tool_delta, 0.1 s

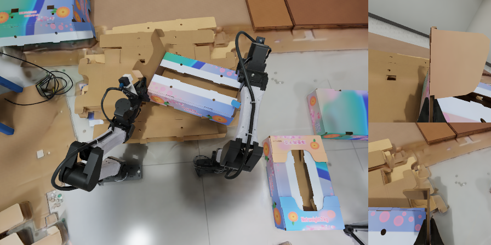R 295 708 535, 29 64 71, 94 -8 -32, 3. L -153 778 498, 29 -4 96, 88 -37 -28, 3. Camera 1017, 3 93 36, 100 -3 0

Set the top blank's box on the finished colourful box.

R492541465490505503497 L514537505490502498497
